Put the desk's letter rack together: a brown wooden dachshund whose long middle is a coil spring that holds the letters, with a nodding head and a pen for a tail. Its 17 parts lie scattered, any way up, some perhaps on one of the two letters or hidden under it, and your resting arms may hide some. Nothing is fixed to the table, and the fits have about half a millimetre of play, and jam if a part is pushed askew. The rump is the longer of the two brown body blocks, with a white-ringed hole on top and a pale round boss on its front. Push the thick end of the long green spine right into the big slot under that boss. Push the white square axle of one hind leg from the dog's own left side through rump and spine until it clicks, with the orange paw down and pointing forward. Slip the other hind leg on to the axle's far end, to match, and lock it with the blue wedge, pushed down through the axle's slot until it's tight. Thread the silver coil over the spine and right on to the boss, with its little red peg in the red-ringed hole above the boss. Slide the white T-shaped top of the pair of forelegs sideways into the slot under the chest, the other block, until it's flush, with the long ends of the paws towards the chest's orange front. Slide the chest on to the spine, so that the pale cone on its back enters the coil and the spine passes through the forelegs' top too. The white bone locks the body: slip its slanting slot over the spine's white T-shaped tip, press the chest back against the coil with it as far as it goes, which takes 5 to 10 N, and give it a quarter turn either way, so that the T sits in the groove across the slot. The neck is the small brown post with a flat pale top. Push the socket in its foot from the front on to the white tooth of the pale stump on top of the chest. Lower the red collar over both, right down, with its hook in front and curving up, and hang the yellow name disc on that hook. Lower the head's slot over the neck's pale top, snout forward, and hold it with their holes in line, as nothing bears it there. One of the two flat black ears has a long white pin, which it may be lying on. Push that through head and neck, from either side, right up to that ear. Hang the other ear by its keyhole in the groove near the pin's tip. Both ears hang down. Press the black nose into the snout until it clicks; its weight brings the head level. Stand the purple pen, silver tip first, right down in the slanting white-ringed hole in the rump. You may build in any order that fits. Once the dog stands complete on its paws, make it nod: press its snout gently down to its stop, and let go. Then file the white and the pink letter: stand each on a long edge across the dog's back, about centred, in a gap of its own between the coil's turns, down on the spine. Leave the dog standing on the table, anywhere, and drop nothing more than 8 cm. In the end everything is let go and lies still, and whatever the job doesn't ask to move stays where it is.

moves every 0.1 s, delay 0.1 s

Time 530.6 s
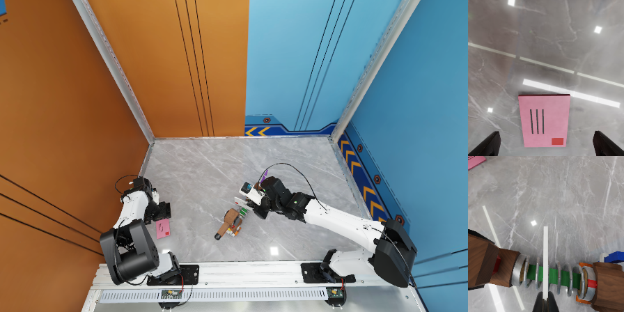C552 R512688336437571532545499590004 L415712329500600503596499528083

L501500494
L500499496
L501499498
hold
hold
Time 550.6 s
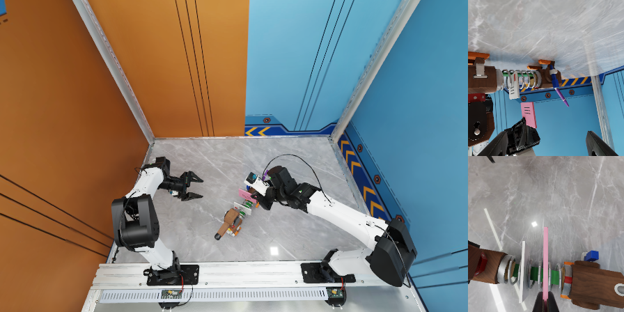C552 R517686342438572530545501589004 L463689354583555510494492599070

R498506502504499501500 L502494493485495493500
R497499504504499502500 L501495496488496495500
R497498503503500502500 L501496497490497495500
R497497503 L501496498490497496500
R498497502 L501497498491497496500
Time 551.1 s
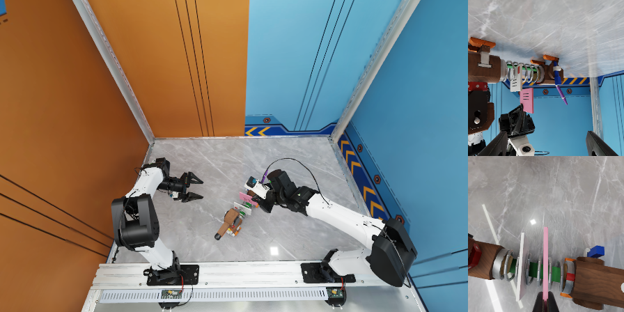C552 R517688343438572531544499590004 L464688353584553508491498600070

R498497501 L501498498492497496500
R498498501 L501498497494498497500
R499498501 L500499498497499498500
hold
hold
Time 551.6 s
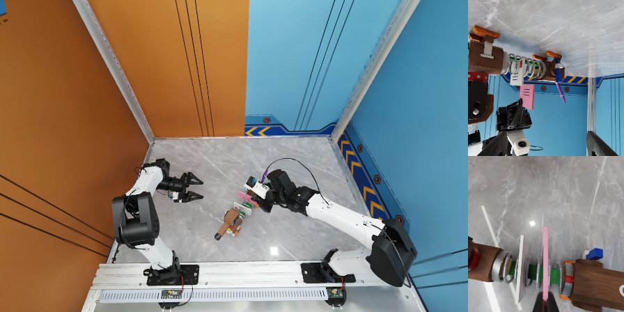C552 R516688343437571532544499590004 L464687353586551507489506599070

hold
hold
R501502499
R501505498
R501509498
R501509499
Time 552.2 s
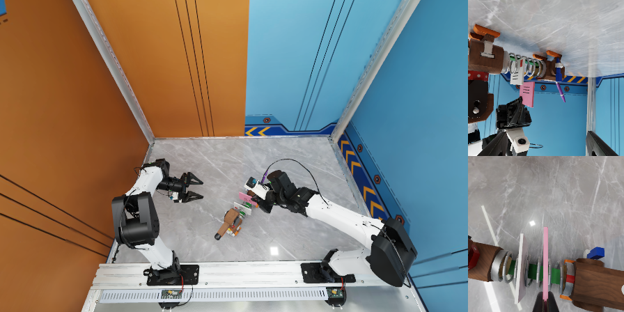C552 R517690342437571532544499590004 L464687353586551507489506599070

R500506500
R499503501
R498500502
R498499502
hold
